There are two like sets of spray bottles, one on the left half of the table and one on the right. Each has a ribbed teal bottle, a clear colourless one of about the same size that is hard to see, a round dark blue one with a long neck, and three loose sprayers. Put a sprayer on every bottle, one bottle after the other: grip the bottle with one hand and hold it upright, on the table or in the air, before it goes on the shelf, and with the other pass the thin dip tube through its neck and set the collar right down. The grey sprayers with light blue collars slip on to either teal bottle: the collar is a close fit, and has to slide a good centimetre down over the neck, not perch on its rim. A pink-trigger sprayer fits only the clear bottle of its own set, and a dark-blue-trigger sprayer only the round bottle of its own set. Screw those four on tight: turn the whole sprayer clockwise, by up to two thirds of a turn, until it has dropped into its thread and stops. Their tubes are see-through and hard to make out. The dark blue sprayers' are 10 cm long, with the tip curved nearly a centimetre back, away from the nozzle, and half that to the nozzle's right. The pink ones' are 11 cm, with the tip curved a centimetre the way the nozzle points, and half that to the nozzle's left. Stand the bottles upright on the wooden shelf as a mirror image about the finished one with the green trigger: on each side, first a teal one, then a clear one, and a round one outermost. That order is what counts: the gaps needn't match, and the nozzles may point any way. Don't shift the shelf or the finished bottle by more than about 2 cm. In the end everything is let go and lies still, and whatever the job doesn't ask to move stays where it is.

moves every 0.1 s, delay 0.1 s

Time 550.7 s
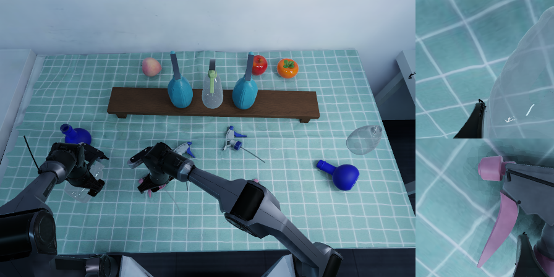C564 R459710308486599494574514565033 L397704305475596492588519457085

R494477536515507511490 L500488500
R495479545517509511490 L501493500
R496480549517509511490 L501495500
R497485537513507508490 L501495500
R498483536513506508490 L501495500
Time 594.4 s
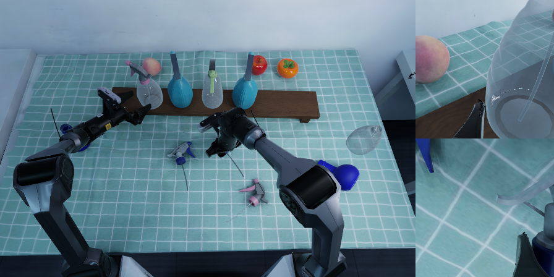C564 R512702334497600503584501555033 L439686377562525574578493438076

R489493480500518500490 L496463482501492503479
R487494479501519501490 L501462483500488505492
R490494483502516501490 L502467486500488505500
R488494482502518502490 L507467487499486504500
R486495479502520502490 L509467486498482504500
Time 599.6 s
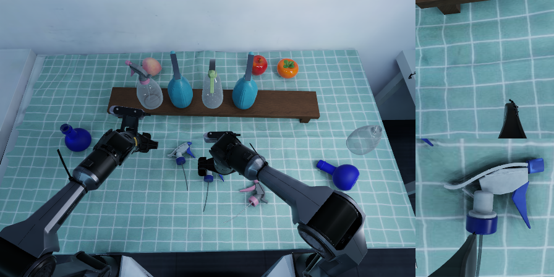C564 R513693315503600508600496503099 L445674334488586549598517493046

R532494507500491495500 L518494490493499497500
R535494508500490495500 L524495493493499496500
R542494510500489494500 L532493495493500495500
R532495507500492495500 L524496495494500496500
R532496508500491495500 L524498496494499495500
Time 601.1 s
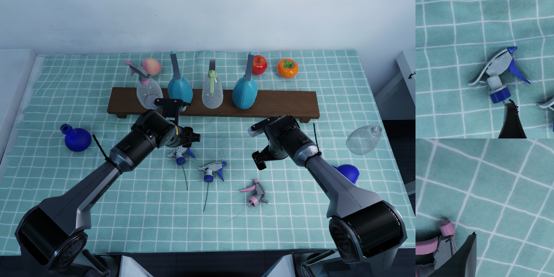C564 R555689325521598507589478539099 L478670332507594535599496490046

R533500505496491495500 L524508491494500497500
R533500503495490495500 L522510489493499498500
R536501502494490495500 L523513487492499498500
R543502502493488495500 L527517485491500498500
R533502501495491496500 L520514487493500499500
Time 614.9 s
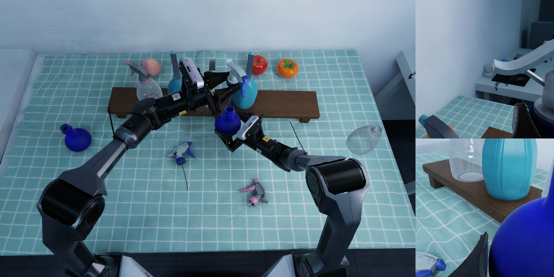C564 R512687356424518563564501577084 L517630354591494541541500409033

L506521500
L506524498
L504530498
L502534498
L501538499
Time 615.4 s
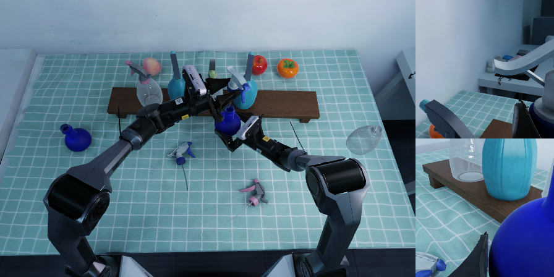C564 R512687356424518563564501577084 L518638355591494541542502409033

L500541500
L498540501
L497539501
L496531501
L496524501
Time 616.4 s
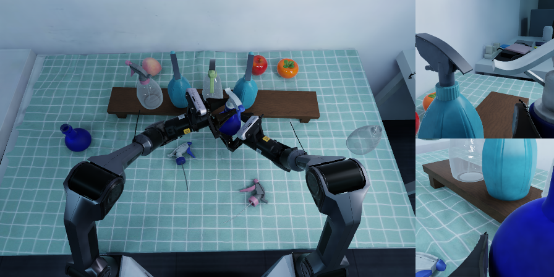C564 R512687356424518563564501577084 L517661355591494540540502408033

L494506500
L494505497
L495505494
L499504494
L503504494
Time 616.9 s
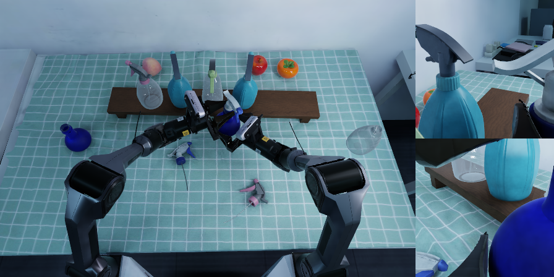C564 R511687355424518562564500577084 L516663355591494540540502409033

L504504495
L504504499
L505505501
L505505501
L502506501
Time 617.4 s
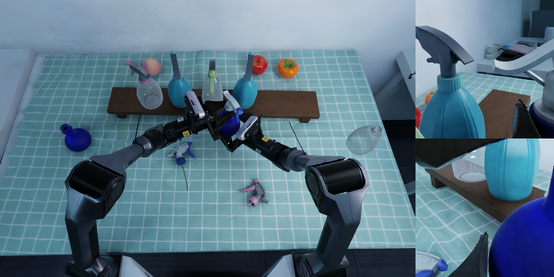C564 R511687356424518563564501577084 L516663355591493541541502409033

L498507501
L499506501
L500506500
L500506500
L500506500
L500506500
L500506500
L500506500
L500505500
L500505500
L500505500
L500505500
L500504500
L500504500
L500503500
L500503500
L500503500
L500503500
L500502500
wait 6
L500500500
L500500500500500500516
L500500500500500500516
L500500500500500500514
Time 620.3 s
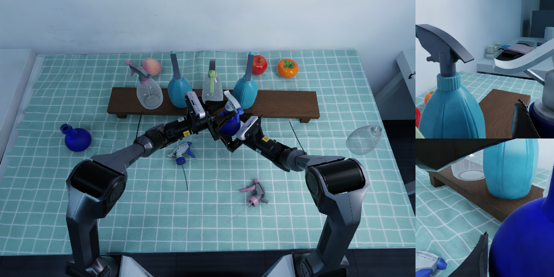C564 R511687356424518563564501577084 L516664355591494541541502409040

L500492500
R501504500 L501485499504501498500
R501503500 L501485499504501498500
R501503500 L501486499503501498500
R501503500 L501487499503501498500
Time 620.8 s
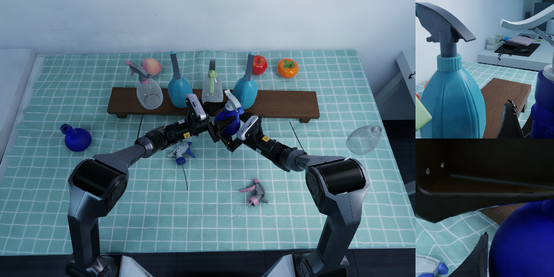C564 R511686356424517563564501577084 L516667355591497542542501409048

R501503500 L500490499502501498500
R501503500 L494495497
R501502500 L488499495
L476499491
L468499487498499501500
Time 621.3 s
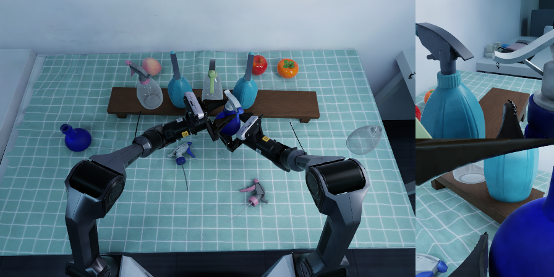C564 R511687356424518563564501577084 L515663354591493540541502409048

L465493487495496503524
L467486488491493504524
L471481493487489504513
L472482498483485505500
R493502497500498499490 L471484502481481504500
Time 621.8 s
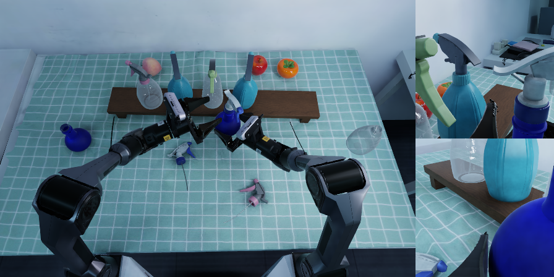C564 R511687356424518563564501577084 L503655349588498547547498412071

R485503494500497499490 L469485504481479503500
R473505487500494499490 L467487504482478500500
R462506482500491499490 L465488503483477498500
R471505487501493499490 L476496502487484498500
R471506487501493499490 L476497500487484497500
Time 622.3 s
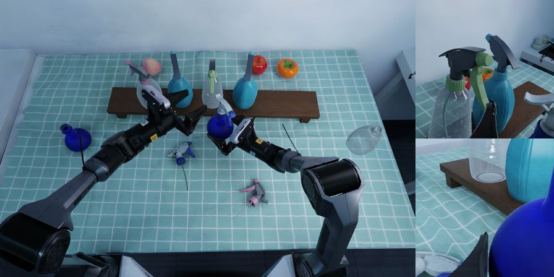C564 R504687351420519558559501581084 L490644350572510568569484429071

R468507485501493499490 L474497499487483496500
R474506488500494499490 L478499499488486497500
R470506484500493499490 L475498498488485495500
R467506482501492499490 L472499496487483494500
R474505486501494499490 L477501496489486496500
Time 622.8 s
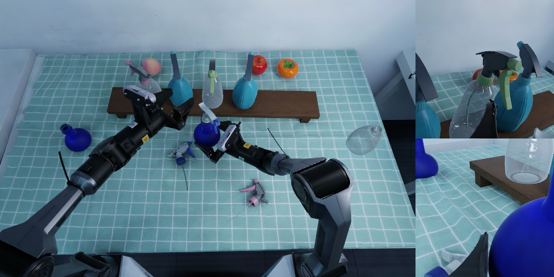C564 R493689345416519550551500586084 L481639349558515580580473446071

R471505482501493499490 L475502494488485495500
R468506479501492498490 L473503492486484493500
R474505484501494499490 L478505493488487494500
R472506480501493499490 L476507491487487493500
R469506477501492499490 L474509488486486492500
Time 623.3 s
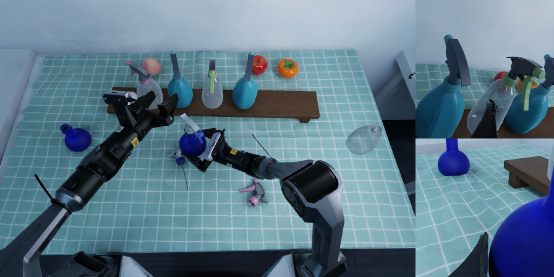C564 R482690337411520541542498591084 L471635346543520588586461466071

R475505482500494499490 L479510490487488494500
R473506479501493499490 L479511488486487493500
R471507475501492499490 L478513485485487492500
R477506481501494499490 L481511487487489493500
R475507477501493499490 L481514484486489492500
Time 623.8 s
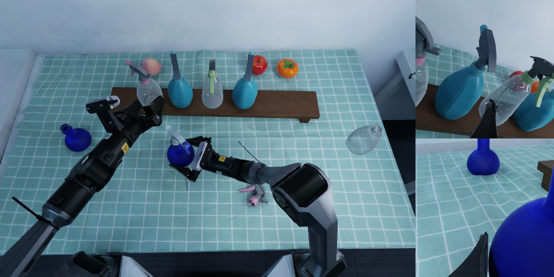C564 R472691328408521532532497595084 L462634341531529591585449487071

R473508473501492499490 L481517481484488492500
R478508479500494499490 L485516484486490493500
R477510475501493499490 L485519481485490493500
R475511472501492499490 L485521478483490491500
R480509478501494499490 L488519481485492493500
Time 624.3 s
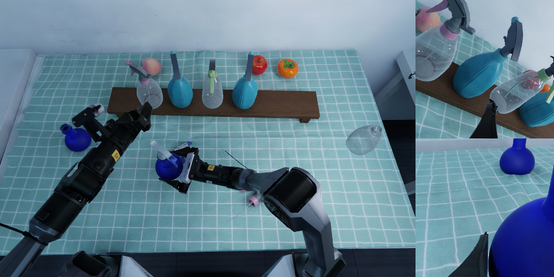C564 R464693318405522523523497597084 L455636334522539589579439507071

R478510474501493499490 L489522478483492493500
R477512471501493499490 L490523474482491492500
R481511478501495500490 L492520478485493493500
R481513474501494500490 L493521476483493492500
R479515470502493500490 L494524472481493492500
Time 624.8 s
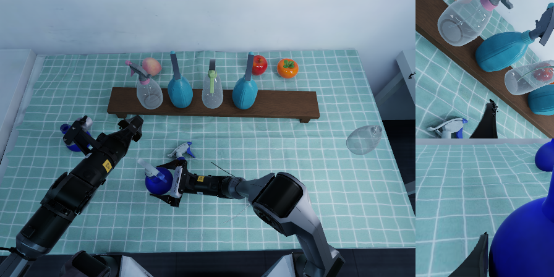C564 R456697307404523514514496599084 L451641326518552584569433527071

R483511476501494500490 L495522476484494494500
R483512472502493501490 L496522472482494493500
R482514469502493501490 L497524467480494492500
R486511477502495502490 L499521474484495494500
R488509480501495502490 L500521470482495494500
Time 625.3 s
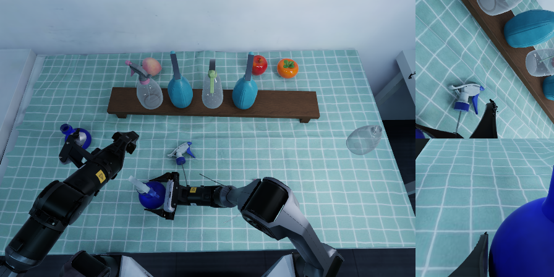C564 R451703297404525507505494600084 L449646315518566573559433545071

R489507482501495502490 L500522466480494493500
R492505488501497502490 L500525459476494492500
R494502492 L502523459476494492500
R496500495 L502519468481495494500
R496499497 L502515473484496496500
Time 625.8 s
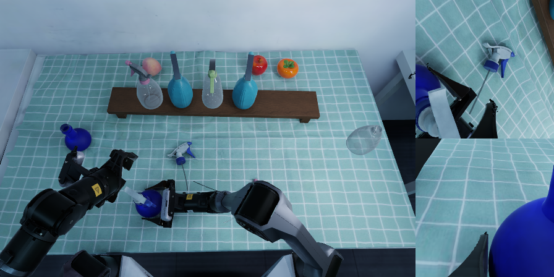C564 R449706292403526503501494600084 L450653302521579557548441565071

R497499497 L501513477486496497500
R497499498 L502512478487497497500
R497499498 L502510480488497497500
R498499498 L501509483490498498500
L501508485491498499500
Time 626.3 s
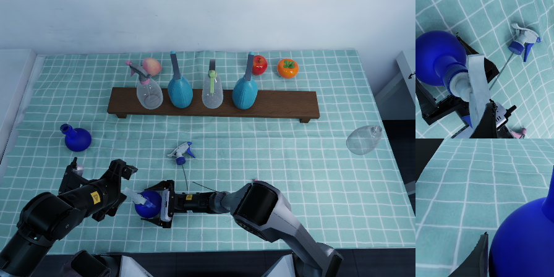C564 R448706291403524503501493600084 L450656295522586547541448575071

L501508486492498499500
L501508486492498499500
L500508486491498499500
L500508488492499500500
L500507491493499500500
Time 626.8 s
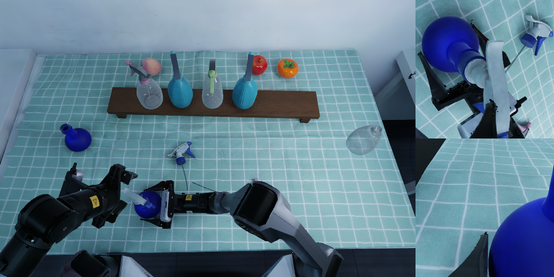C564 R448706291403524503501493600084 L450657291524588541537452580071

L500506493495499501500
L500505495496500501500
L499505496497499501500
L499505496497500501500
L499505496497500501500
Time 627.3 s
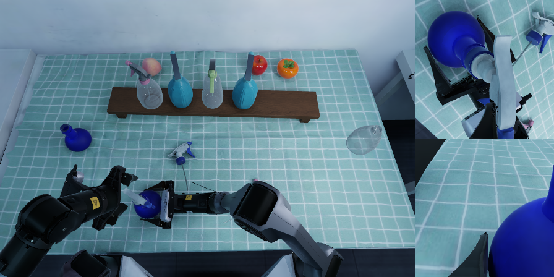C564 R448706291403524503501493600084 L451657290524589540536454581071

L499504496497500501500
L499504497
L500503498
L500502499
hold
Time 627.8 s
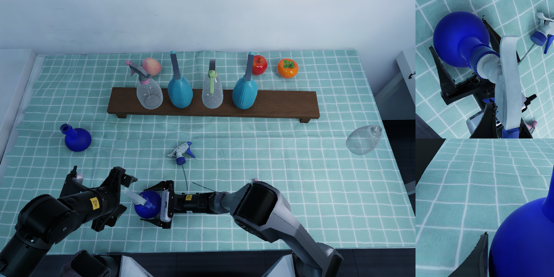C564 R448706291403524503501493600084 L450658289523590538537456582071

L501508500496500502500
L501514501493500505500
L501525501489499508500
L501535502485499511500
L500539502484499513500
L499538502484499513500
L498527502489499509500
